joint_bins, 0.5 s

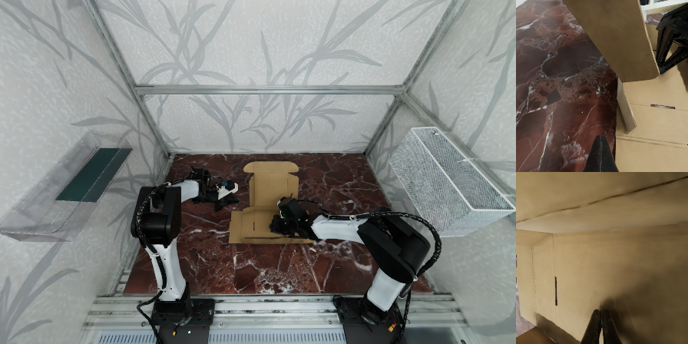R joints 42 106 50 2 -10 49, 295 -4 16, 31 51 -80, 2 -85 -53, 0. L joints 0 119 72 -30 59 74, 393 153 61, 10 -86 -50, -99 -12 2, 0. Camera -49 60 798, 64 0 -77, -1 -100 0

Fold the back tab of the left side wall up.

128 128 128 128 128 128 0 125 132 123 142 127 122 0
